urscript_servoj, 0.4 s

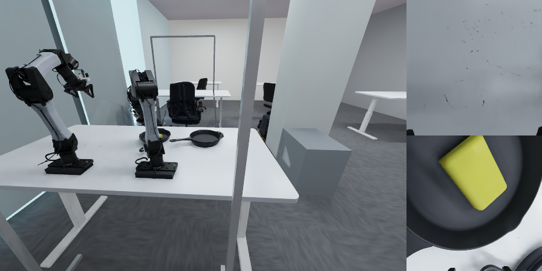R joints 35 91 66 -52 23 -24, 304 -98 126, 39 -19 -90, 74 -52 43, 36. L joints 14 76 98 -83 7 12, 275 279 328, 49 0 -87, 0 -100 0, 95. Camera -650 -505 487, 92 6 -40, 7 -100 0
servoj([0.6109, 1.5858, 1.1493, -0.9029, 0.3965, -0.4187]) # right
rq_move(157) # right
servoj([0.2470, 1.3347, 1.7187, -1.4559, 0.1223, 0.2102]) # left
rq_move(0) # left

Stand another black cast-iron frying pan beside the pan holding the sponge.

servoj([0.2934, 1.5222, 1.0587, -1.0455, 0.1041, -0.7667]) # right
